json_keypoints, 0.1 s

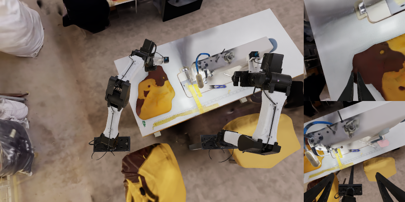R 271 -354 309, 45 0 -89, -1 -100 -1, 95. L 469 51 67, 23 -40 -89, -97 -4 -23, 9. Camera -77 91 1123, 29 -1 -96, -2 -100 1
{"right": {"points": [217.3, -354.5, 416.1, 271.9, -297.1, 309.2, 270.5, -411.7, 308.4]}, "left": {"points": [441.7, 98.5, 174.0, 454.8, 50.5, 63.8, 483.2, 51.6, 70.6]}}

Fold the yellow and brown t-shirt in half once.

{"left": {"points": [439.2, 98.6, 176.0, 456.9, 51.0, 66.8, 476.3, 51.8, 71.5]}}
